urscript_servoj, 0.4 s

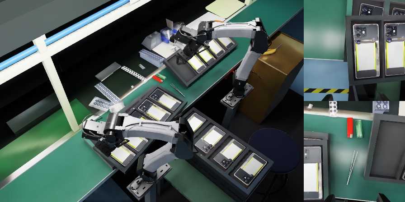R joints 35 83 76 -60 12 27, 288 -174 236, 42 4 -91, 11 -99 0, 50. L joints 38 57 60 -79 17 30, 164 411 233, 35 -8 -93, 9 -99 12, 51. Camera -356 670 1236, 44 -43 -79, -70 -71 -1
servoj([0.6116, 1.4516, 1.3273, -1.0510, 0.2153, 0.4663]) # right
rq_move(117) # right
servoj([0.6590, 0.9865, 1.0440, -1.3789, 0.2952, 0.5238]) # left
rq_move(115) # left

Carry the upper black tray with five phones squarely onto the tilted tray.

servoj([0.7256, 1.6051, 1.3016, -0.8922, 0.2652, 0.5736]) # right
rq_move(137) # right
servoj([0.8330, 0.9784, 0.8786, -1.3602, 0.3761, 0.6991]) # left
rq_move(136) # left
